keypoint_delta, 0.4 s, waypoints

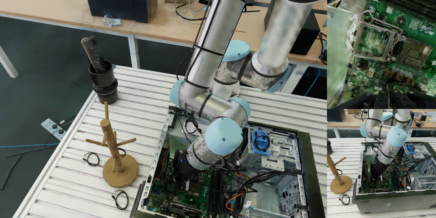R 33 708 302, -35 93 7, 11 12 -99, 4. Camera 742, 0 77 64, 100 0 0

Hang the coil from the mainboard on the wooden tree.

R486362462533513485546512498
